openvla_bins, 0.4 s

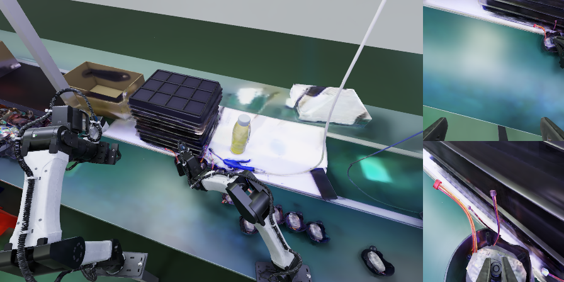R -140 95 964, -39 -28 88, 90 -32 30, 10. L -371 49 668, 1 21 98, 100 7 -3, 94. Camera 844, 3 -65 -76

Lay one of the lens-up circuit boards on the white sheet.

160 127 94 128 138 138 0 128 128 128 128 128 128 255
